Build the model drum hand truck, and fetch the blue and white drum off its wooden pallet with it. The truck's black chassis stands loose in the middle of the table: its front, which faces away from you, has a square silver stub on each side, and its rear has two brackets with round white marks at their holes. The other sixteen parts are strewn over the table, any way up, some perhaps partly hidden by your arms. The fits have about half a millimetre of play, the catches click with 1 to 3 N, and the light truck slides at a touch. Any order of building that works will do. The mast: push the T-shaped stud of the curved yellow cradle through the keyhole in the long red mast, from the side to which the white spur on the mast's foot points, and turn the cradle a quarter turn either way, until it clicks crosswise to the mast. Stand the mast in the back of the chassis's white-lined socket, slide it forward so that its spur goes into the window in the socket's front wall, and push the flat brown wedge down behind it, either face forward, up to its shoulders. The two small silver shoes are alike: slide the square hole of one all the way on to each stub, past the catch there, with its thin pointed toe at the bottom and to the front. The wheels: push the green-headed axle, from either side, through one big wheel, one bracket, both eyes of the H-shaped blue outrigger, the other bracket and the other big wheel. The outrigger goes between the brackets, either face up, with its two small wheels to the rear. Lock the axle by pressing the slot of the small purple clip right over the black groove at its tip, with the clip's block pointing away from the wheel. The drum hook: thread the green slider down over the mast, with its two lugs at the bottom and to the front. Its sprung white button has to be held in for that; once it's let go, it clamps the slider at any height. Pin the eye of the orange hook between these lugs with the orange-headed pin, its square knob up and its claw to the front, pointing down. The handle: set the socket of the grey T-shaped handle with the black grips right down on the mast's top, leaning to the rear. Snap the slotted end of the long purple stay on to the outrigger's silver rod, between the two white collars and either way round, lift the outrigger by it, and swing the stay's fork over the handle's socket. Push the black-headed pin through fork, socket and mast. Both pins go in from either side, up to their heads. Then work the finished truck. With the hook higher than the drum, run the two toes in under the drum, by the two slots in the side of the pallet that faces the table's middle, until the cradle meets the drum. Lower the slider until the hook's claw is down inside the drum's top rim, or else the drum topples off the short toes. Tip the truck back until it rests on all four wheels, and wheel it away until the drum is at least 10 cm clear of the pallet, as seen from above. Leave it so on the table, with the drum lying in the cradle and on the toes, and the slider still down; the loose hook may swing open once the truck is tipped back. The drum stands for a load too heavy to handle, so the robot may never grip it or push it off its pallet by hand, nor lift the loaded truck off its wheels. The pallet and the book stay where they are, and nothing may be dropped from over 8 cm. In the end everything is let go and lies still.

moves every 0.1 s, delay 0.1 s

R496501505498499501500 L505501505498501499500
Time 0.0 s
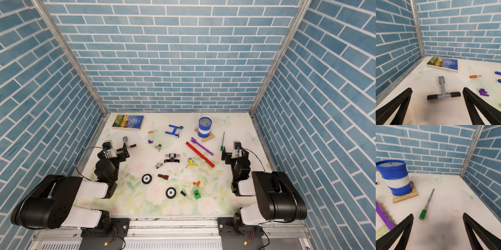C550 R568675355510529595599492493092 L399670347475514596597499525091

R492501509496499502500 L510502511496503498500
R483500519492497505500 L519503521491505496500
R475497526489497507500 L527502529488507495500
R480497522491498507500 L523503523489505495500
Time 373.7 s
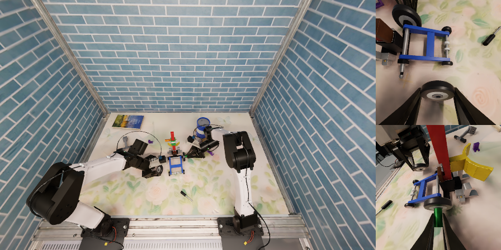C550 R499693351420552471487533594015 L457690330564576508518496402055

L510473524508506464490
L508474524508506464490
L507472523508505464490
L506474521509505466490
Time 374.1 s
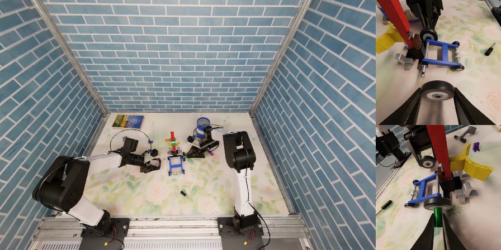C550 R499693351420552471487533594015 L454690338582556512519494402055

L505476519509505467490
L506483514508506473490
L507488509508506479490
L508489504508506484490
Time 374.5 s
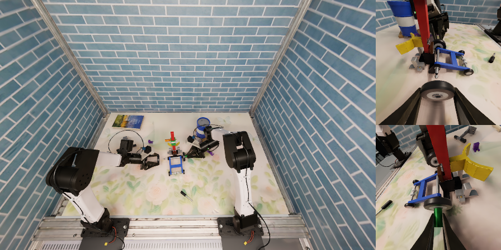C550 R499693351420552471487533594015 L454693343591538514518493402055

L507489502507505487490
L505488501506505490490
L505490501505504492490
L505491499504504493490
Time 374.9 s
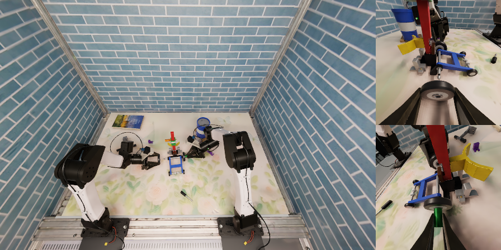C550 R499693351420552471487533594015 L454694344593533515517495402055

L505495498503504494490
L504497497503504494490
L504497497502504495490
L503497496501503496490
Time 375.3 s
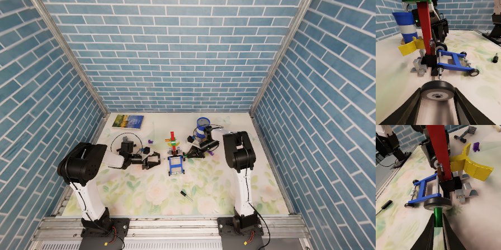C550 R499693351420552471487533594015 L455694345594530514516498401055

L503496496500503497490
L503496496500502497490
L503497496500502497490
L503497496500502497490
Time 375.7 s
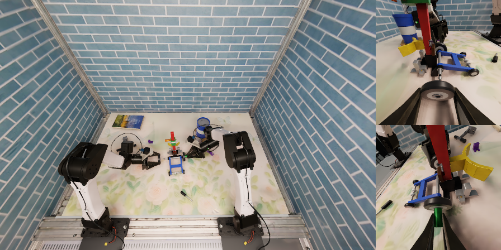C550 R499693351420552471487533594015 L455694345595529514515498401055

L503497496499502497490
L503497497499502498490
L502497497
L502497498
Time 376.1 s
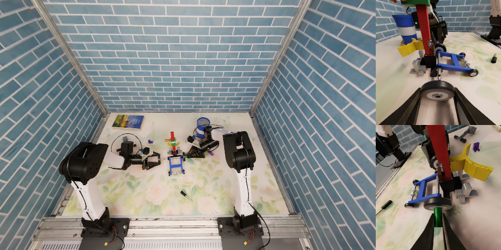C550 R499693351420552471487533594015 L455694344595528514515497401055

L502497498
L501497499
L501498500
hold
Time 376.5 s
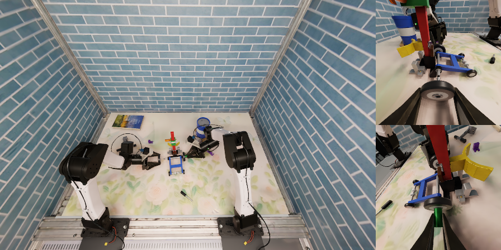C550 R499693351420552471487533594015 L455694344595528513514497401055

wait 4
L500498501
L500498501
L500498501
L500498501
L500498501
hold
L500498501
L500498501
L502499501
L504499500
L506499500
L507500501
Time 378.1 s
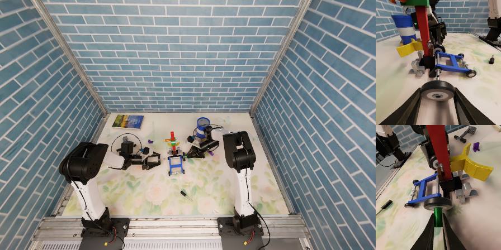C550 R499693351420552471487533594015 L456694344595527512514496401055

L507501501
L505502502
L504503502
L503504502
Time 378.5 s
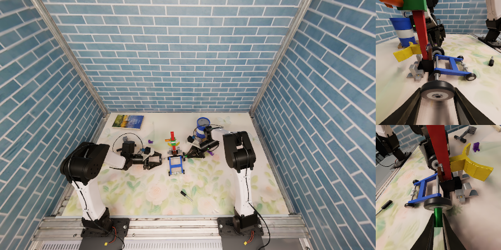C550 R499693351420552471487533594015 L458693344596526511513496401055

L503505502
L502505502
L502506502
L501506502
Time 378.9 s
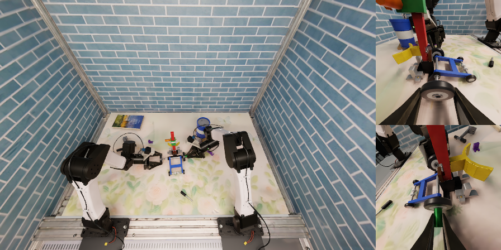C550 R499693351420552471487533594015 L458692344596526511512496401055

L501506502
L501507501
L500506500
L500506499
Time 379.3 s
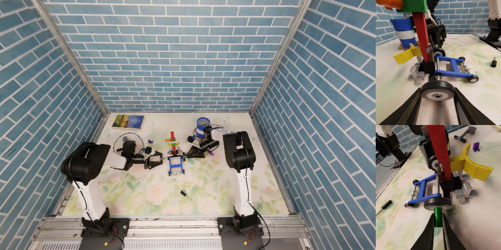C550 R499693351420552471487533594015 L459693344595527513514498401055

L500505499
L500503499
hold
hold
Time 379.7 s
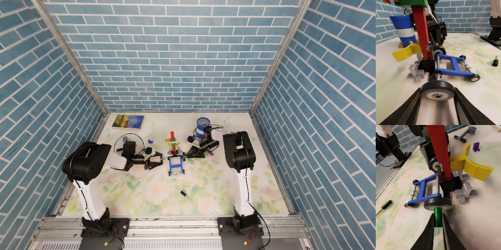C550 R499693351420552471487533594015 L459694344595528513514497401055

hold
R501500501 L500500499499500499508
R502499502500501500500
R502499501
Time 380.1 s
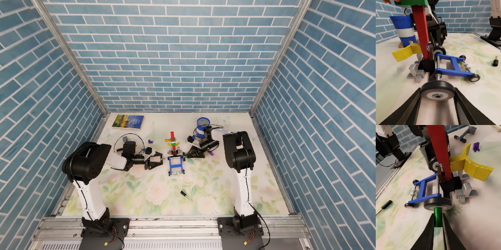C550 R499693351420552471487533594015 L459694344595528513515496401055

R501499501 L501500499
hold
L502499499
L502500499
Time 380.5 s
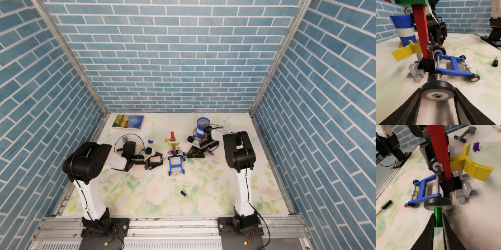C550 R499693351420552471487533594015 L459694344595527513515496401055

L502499500
L502500500
L502501500
L501501500501500500500
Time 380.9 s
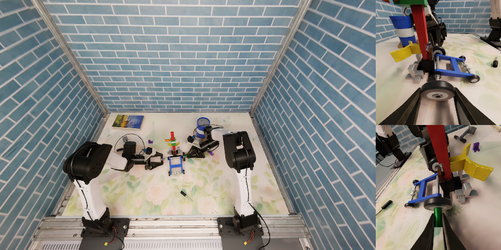C550 R499692351420552471487533594015 L459694344595527513514496401055

L501501501
L501500502
L501500503
L501499503
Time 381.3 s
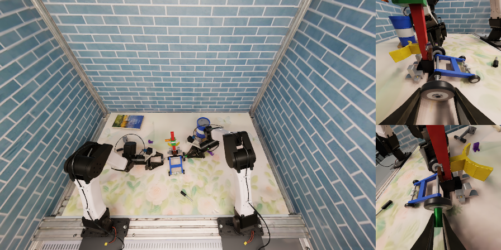C550 R499692351420552471488533594015 L460694344595527513514497401055

L501498502
L501497502
L501497501
L502498501
L502499501
L504499501
L506499501
L508499502
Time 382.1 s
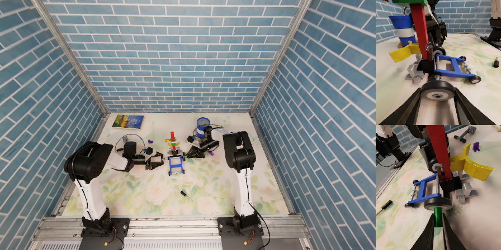C550 R499692351420552471488533594015 L460694344595527513515497401055

L510499501
L510499502
L510499502
L510498502
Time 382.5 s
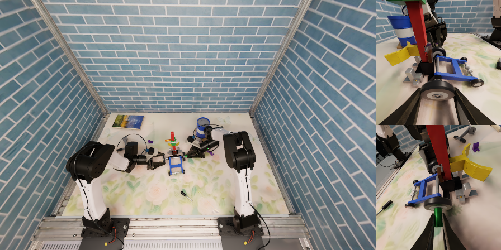C550 R499692351420552471488533594015 L462694345595527514515497401055

R500500500 L511498502
R497500499 L511498502
R495499498500499501500 L512497502
R495498497 L511497501501502499500
